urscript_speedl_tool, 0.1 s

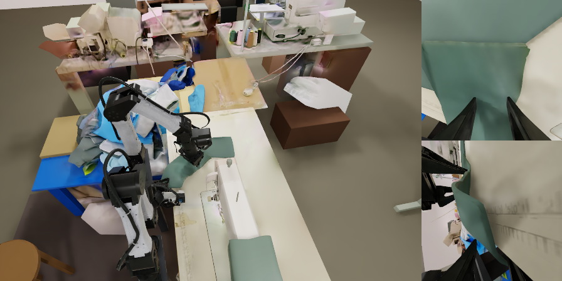R -193 878 519, 27 45 85, -2 89 -46, 43. L -81 859 628, 9 99 10, 76 0 -65, 46. Camera 875, 0 75 66, 100 0 0

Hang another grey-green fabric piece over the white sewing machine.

speedl(in_tool([0.005, -0.001, 0.000, 0.00, 0.03, 0.00]), a=5) # right
rq_move(133) # right
speedl(in_tool([0.004, 0.000, -0.003, 0.01, -0.03, -0.01]), a=5) # left
rq_move(129) # left
